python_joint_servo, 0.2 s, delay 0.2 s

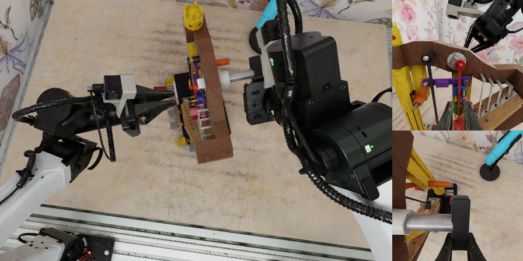R joints 33 100 115 -68 7 11, 373 -84 314, 59 23 -78, 34 -94 -2, 17. L joints -13 84 43 47 58 -6, 338 79 286, 33 -94 6, -94 -33 0, 14. Camera 159 1 764, 25 4 -97, 13 -99 -1
right.servo_j([0.579, 1.739, 2.014, -1.179, 0.129, 0.196])
right.gripper.move(0.017)
left.servo_j([-0.222, 1.462, 0.756, 0.820, 1.006, -0.098])
left.gripper.move(0.014)

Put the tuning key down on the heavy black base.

right.servo_j([0.597, 1.705, 1.947, -1.108, 0.163, 0.193])
right.gripper.move(0.000)
left.gripper.move(0.013)
